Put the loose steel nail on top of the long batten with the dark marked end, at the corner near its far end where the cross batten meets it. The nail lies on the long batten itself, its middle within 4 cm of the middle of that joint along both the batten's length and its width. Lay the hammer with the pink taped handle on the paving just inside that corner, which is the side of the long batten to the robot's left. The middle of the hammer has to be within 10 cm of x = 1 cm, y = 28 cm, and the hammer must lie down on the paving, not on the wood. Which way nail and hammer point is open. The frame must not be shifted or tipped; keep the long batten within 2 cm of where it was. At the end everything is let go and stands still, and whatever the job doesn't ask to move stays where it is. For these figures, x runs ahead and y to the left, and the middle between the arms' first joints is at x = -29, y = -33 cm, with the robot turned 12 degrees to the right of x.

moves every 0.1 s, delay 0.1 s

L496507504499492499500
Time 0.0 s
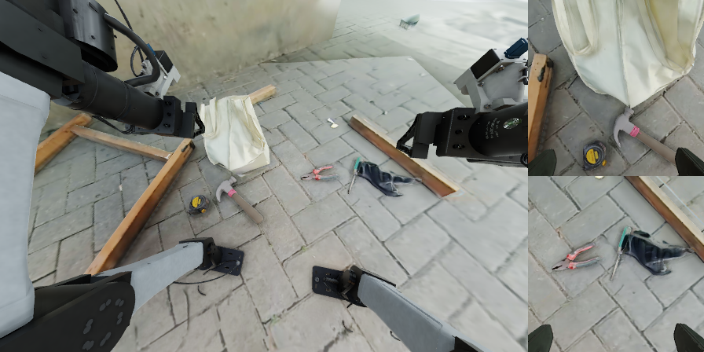C563 R574564293508587548599500483092 L448563315507587549599501484092

L491514507498484497500
L488519510498477496492
L486520511497473496492
L485521511497471496492
L484521512497470495500
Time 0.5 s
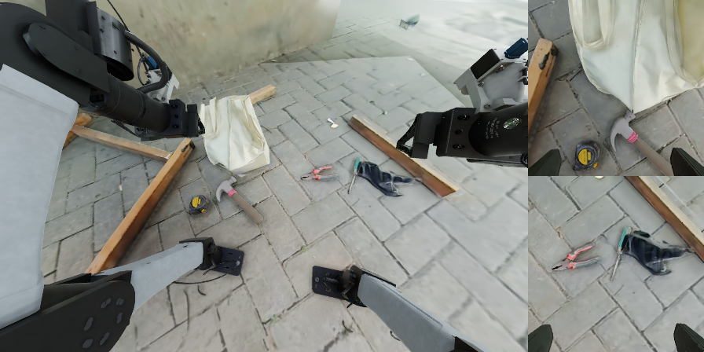C563 R574564293508587548599500483092 L445569318501588547600497503084

L484521511497469495494
L484520511498469496500
L483520511498469496494
L483520511498469496500
L483521512498469496494
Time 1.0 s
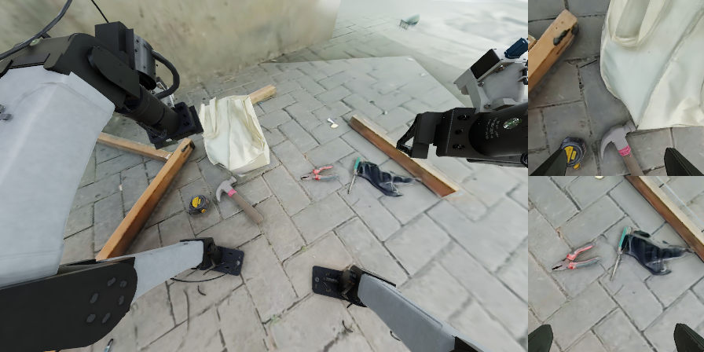C563 R574564293508587548599500483092 L440578323490591541592493538075

L483521512498469496500
L483521511499468497494
L483521511499468497495
L482520510499468497494
L481520511499468497500
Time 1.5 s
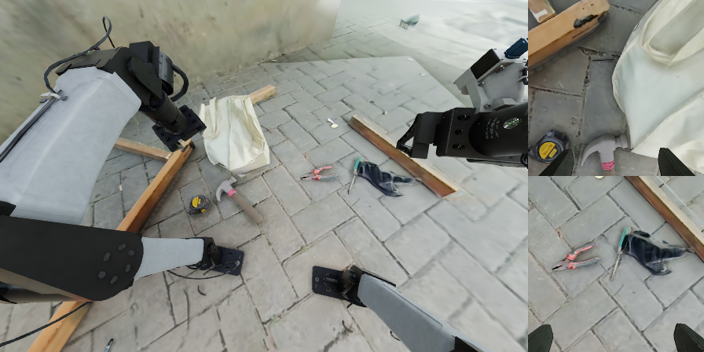C563 R574564293508587548599500483092 L436587327482593531573492568065

L480518512500468497494
L480516514501468498495
L480513516502468498494
L480510517502468499500
L480509517502468499494
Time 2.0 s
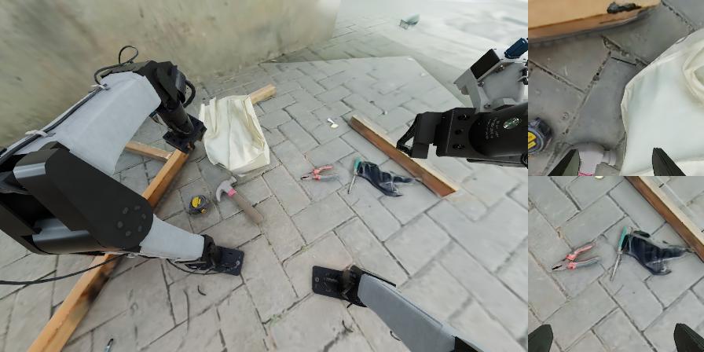C563 R574564293508587548599500483092 L430599331477596515541496591055

L480509516502468499495
L481510515502468499494
L481510514502469499500
L482510513502469499494
L483509513501469499495
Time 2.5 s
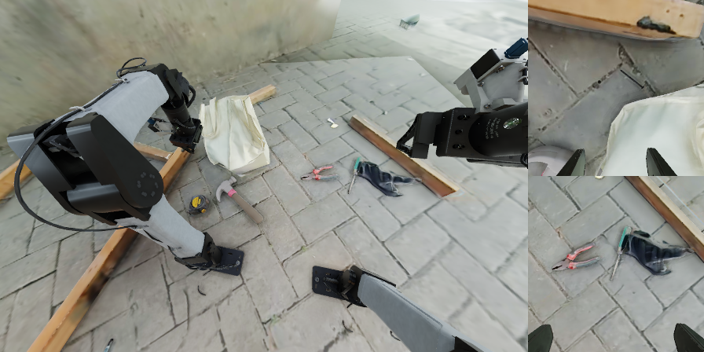C563 R574564293508587548599500483092 L425606335477597503506499600046

L485508513501469499494
L487508513501469498500
L488508512502468498494
L490508511502468497495
L489517513502475498500
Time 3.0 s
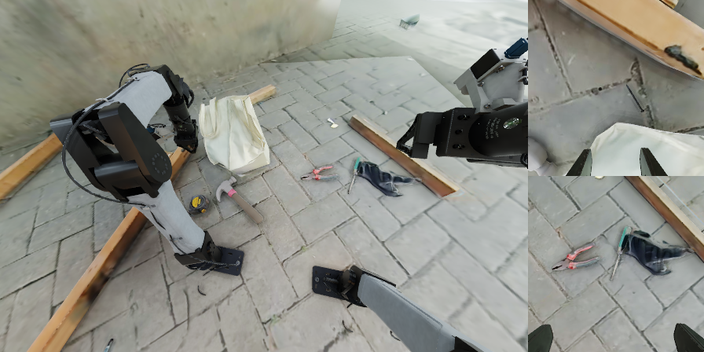C563 R574564293508587548599500483092 L421611338480598492474503597037

L488524515503482498500
L488526515502488499500
L490519511502492499500
L494515508502494499500
L496513507503496500500
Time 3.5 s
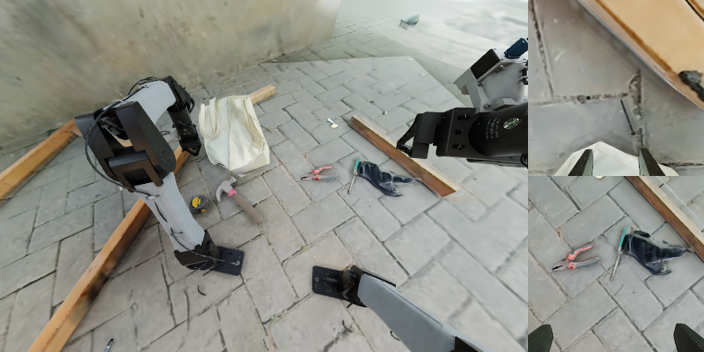C563 R574564293508587548599500483092 L417621341483598488458504591036

L497515504501497500500
L498518499499497499500
L498517498499497499500
L498516498499497499500
L498516498498497499500
